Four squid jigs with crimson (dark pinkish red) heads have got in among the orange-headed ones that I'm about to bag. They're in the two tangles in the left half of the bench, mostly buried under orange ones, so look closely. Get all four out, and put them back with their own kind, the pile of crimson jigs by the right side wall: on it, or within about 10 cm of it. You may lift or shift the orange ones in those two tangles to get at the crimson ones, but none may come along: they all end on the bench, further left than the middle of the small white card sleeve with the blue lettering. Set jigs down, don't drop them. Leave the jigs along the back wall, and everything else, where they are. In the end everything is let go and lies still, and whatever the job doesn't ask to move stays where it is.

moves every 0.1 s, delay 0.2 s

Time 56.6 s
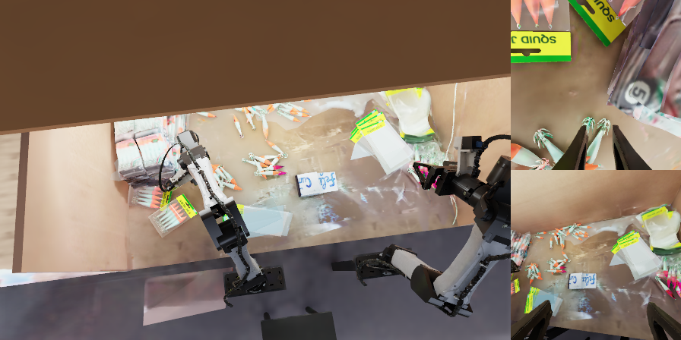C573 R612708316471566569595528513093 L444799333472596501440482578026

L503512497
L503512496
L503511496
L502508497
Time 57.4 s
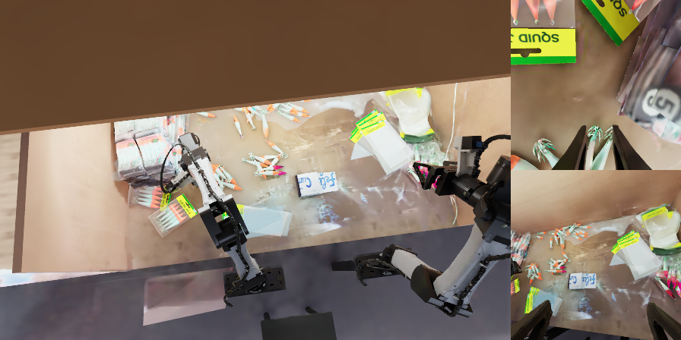C573 R612708316471566569595528513093 L445803332474596499440484579026

L501502500
L500505500
L500510500
L500513500
L501515500
L501514501
L500511501
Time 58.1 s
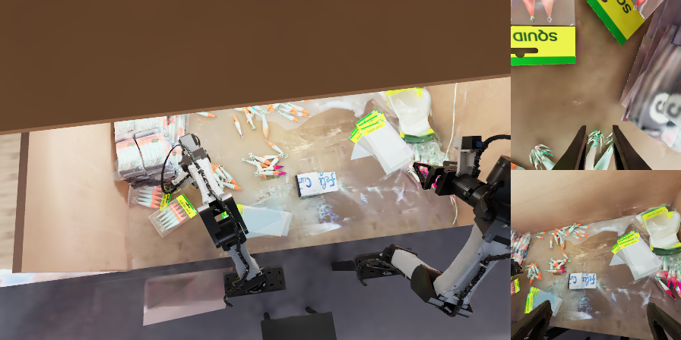C573 R612708316471566569595528513093 L445806332474596499440484579026

L500508502
L501505502
L502502502
L506502503
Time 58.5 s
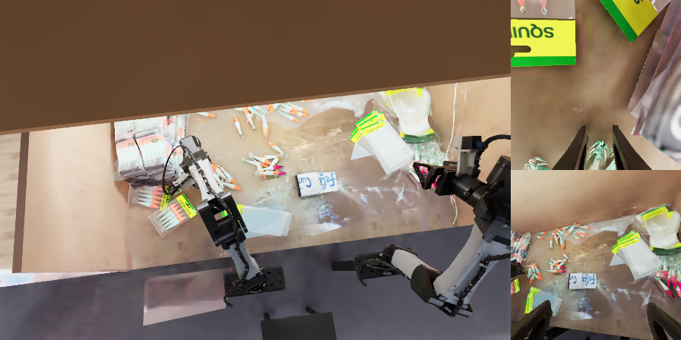C573 R612708316471566569595528513093 L445809332474596499440484579026

L509502505
L512502506
L514503507
L515503507
L513503506
L510503504
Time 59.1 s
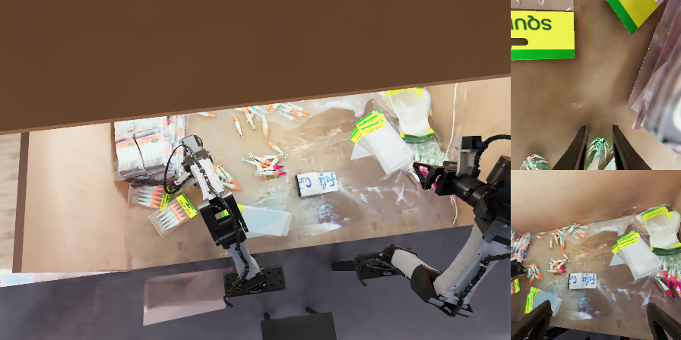C573 R612708316471566569595528513093 L446809333473596499441484579026

L508503503
L507503503500498499474
L507503503500499499474
L506502502500499499485
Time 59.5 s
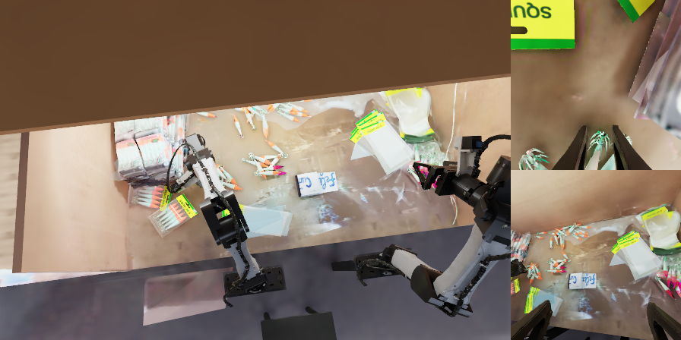C573 R612708316471566569595528513093 L448809333473596499441484579021

L506502502500499499485
L506502502500499499485
L503497501500500502490
L500493499500500506490
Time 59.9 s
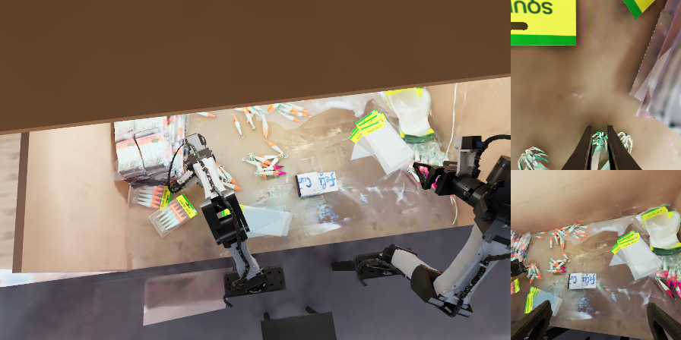C573 R612708316471566569595528513093 L448809334473596499440483578016

L499486499500501515490
L496479498500501523490
L497472498501502532490
L496467499501502536490
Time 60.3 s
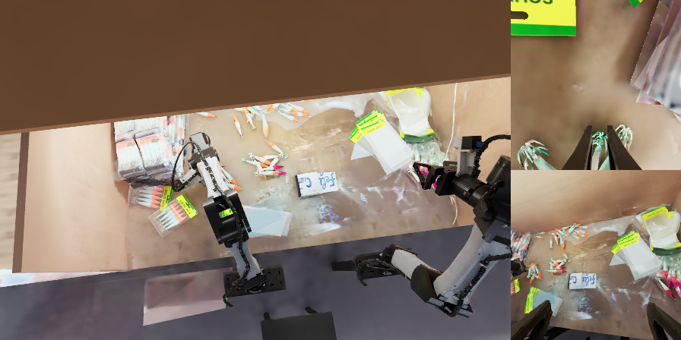C573 R612708316471566569595528513093 L450808334467594500442480579016

L495462499501503540490
L494458501502503542490
L495457502502504542490
L496457502501505542490
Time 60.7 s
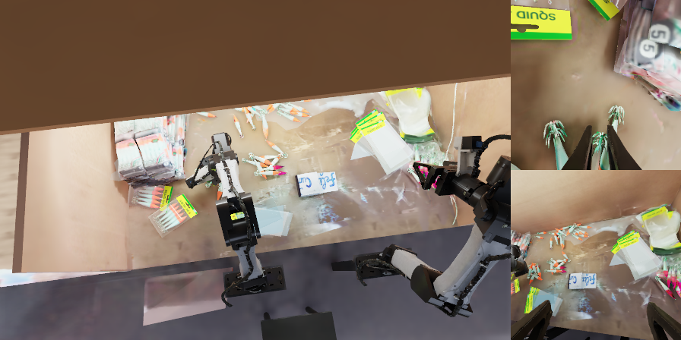C573 R612708316471566569595528513093 L453803335440580502456465582016

L498459503501506539490
L499461503500506537490
L497463502500505531490
L495463500500504525490
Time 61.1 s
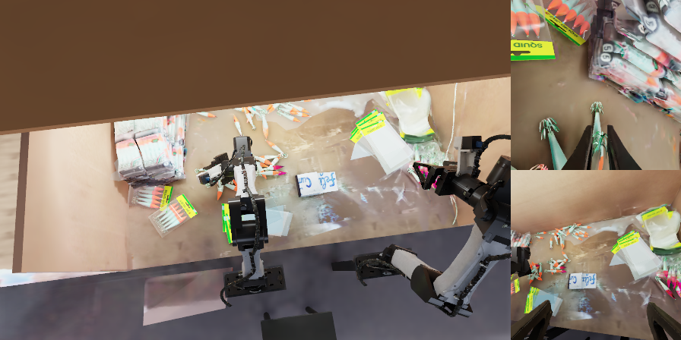C573 R612708316471566569595528513093 L456796337416554509478451584016

L489461497502501513490
L485457495504500503490
L482452494509498492490
L481452493511498484490
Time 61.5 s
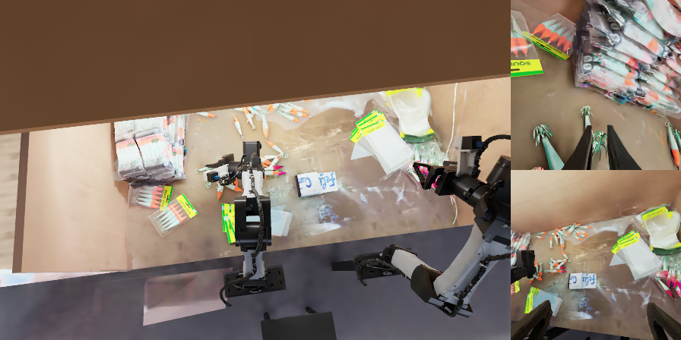C573 R612708316471566569595528513093 L458791338409539515493449586016

L486461495510499482490
L491472496509500483490
L497489496505501489490
L498499496503500494490
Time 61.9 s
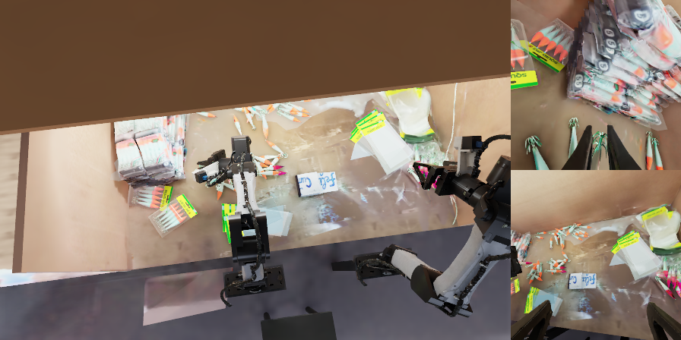C573 R612708316471566569595528513093 L453780337414549517484443581016

L497496498503500497490
L496493497
L495492496
L494491496
